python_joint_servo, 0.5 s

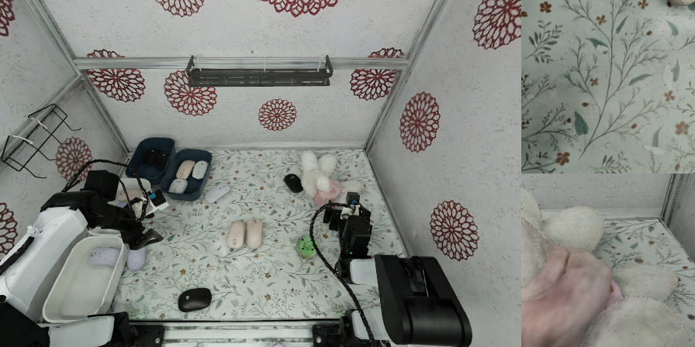R joints -4 86 13 55 7 -2, 361 -346 123, 95 -18 -24, -17 -98 7, 91. L joints 4 76 61 -61 25 58, 266 252 164, 25 -41 -88, -85 -53 0, 84. Camera -59 -62 796, 64 0 -77, -1 -100 0
right.servo_j([-0.062, 1.493, 0.233, 0.955, 0.120, -0.031])
right.gripper.move(0.091)
left.servo_j([0.069, 1.334, 1.067, -1.062, 0.428, 1.014])
left.gripper.move(0.084)

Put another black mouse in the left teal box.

left.servo_j([-0.489, 0.894, 0.802, -1.266, 0.292, 0.875])
